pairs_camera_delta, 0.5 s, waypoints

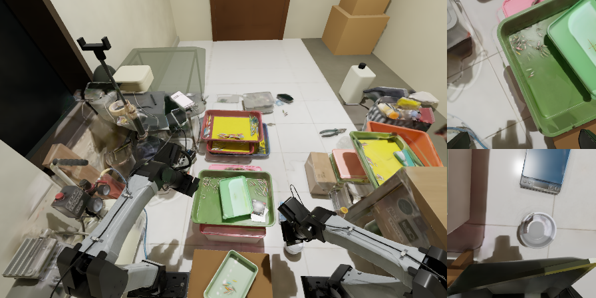R 278 326 752, 9 46 88, 99 -9 -5, 68. L -143 131 734, 22 30 93, 89 32 -32, 91. Camera 1041, -3 -65 -76

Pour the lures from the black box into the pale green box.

R: position x=+36 y=-21 z=+55 rotation rx=-14.9 ry=-1.9 rz=+2.3 grip=-5 | L: position x=+0 y=+0 z=+0 grip=+1
